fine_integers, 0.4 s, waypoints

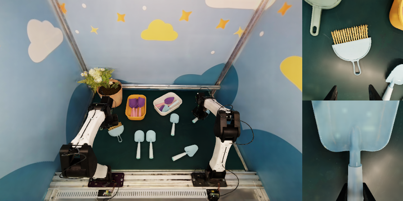R 422 -340 41, 9 -15 -98, -77 -64 3, 21. L 287 302 147, 19 0 -98, 30 -95 5, 43. Camera -116 70 872, 65 -3 -76, 0 -100 3
42211,-34035,4097,27470,-12850,2310,2130,28737,30208,14704,30636,4847,2989,4309

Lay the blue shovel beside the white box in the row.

42135,-34108,6047,27509,-12893,2546,816,28716,30209,14699,30640,4848,2975,4448
